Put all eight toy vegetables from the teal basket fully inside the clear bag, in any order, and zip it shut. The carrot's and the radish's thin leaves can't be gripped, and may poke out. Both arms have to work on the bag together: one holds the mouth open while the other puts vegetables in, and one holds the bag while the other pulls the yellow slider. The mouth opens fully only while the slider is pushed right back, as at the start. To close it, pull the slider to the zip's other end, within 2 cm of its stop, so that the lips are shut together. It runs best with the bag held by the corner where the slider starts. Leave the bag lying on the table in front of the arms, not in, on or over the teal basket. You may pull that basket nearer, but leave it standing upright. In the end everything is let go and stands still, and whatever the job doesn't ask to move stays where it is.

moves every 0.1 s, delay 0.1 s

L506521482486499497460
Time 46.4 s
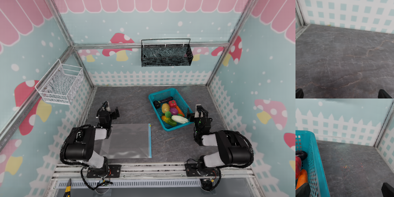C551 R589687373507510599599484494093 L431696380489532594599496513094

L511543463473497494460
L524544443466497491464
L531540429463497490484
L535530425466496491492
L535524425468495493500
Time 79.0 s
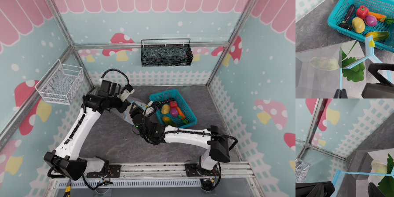C551 R485648351471516594552585501058 L476648355549573548568503426001

R501505500
R501505500
R501505500
R500503500
hold
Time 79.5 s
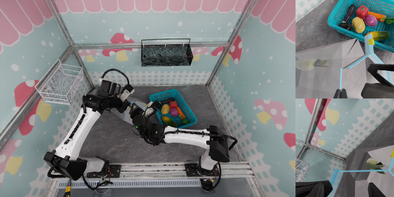C551 R485649351472516594552585501058 L476648355549573548568503426001

hold
hold
hold
hold
hold
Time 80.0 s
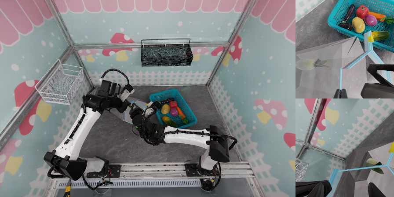C551 R485650351472517594553585501058 L476648355549573548568503426001

R507502491499501496500
R514503482497501492500
R523506472495496483500
R531505466492491476500
R545507471490486469500
R552516477487482462500
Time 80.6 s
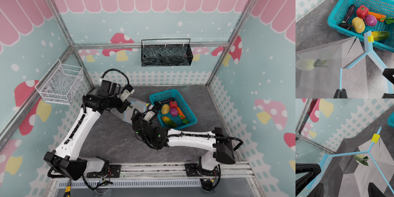C551 R491652342470527591569573501058 L476648355549573548568503426001

R556527483485480457500 L499499499499500501500
R555532486485479455500 L499498498
R557534490485480455500 L498494497498500502500
R557532489485479456500 L498490497
R557530491486479457500 L498486499
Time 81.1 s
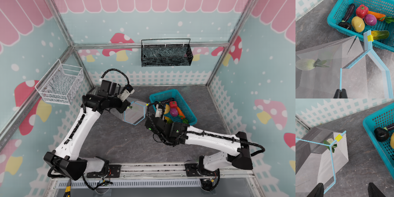C551 R508658338471552580593537510058 L475647354549573548568503426001

R555527494487479458500 L498487499
R546527494485476461500 L499488500499500502500
R538527493483473464500 L499488501500500502500
R530525493476468475500 L499490502
R525522494470464485500 L500491502501500501500
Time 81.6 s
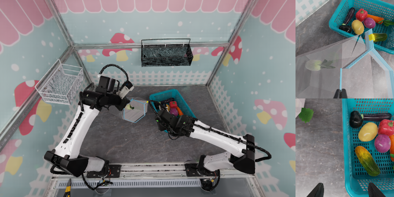C551 R528671339486579560593489535058 L475641355549573548568503427001

R526520499465465490500 L500495502
R525519500464466493500 L499498501
R524519503463467494500
R526520504462469494500
R526519512464474494500
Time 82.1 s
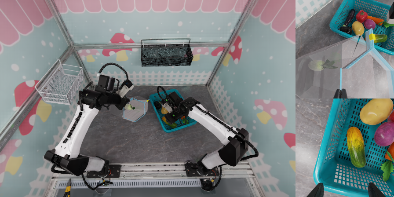C551 R541679348487596523579495562058 L475640355549572549568504427001

R525517517467479495500
R516512517476487498500
R508506514484494501500
R503498500490497502500
R501492492493499503500
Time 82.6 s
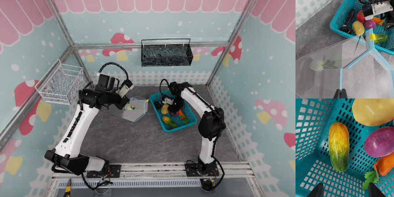C551 R548689364494600495567508574058 L475640355549573549568504426001

R500492486493500503500
R500492486493501503500
R499492488494501503500
R499492488494501503500
R499494490495501502500
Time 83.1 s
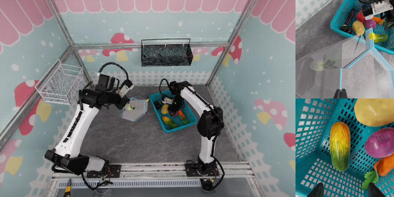C551 R547687362493599492566511575058 L475640355548573549568504426001

R500496492496501502500
R501498495
R501499498
hold
hold
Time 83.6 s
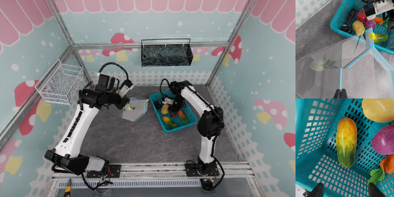C551 R547687360491599488566515574058 L475640355548573549568504426001

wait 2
R496509509505501501500
R492518517509502503500
R492535513509502503500
R493545506507503502500
R494545500506502502500
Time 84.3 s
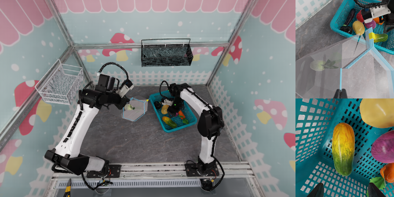C551 R547695360491599489567514573058 L475640355548573549568504426001

R494540499505502502500
R493533499505501502500
R493527498504500501500
R493521496503500501500
R494518494501499500500
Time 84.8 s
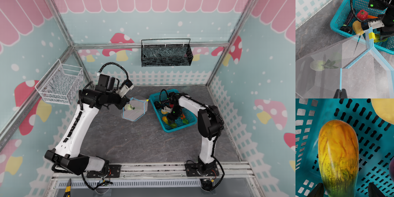C551 R548711357491599488568515572058 L475640355548573549568504426001

R496514494
R497511495500500499500
R497509496500500499492
R497506496500500499492
R498507496500500499484
